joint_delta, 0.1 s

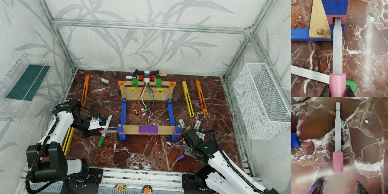R joints 36 45 31 -62 17 50, 142 -263 72, 34 -10 -94, -29 -96 0, 43. L joints 10 72 50 -68 36 94, 197 236 113, 6 -57 -82, -99 -11 0, 20. Camera -155 -23 967, 57 3 -82, 6 -100 0

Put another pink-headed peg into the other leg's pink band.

L487493491519512479495
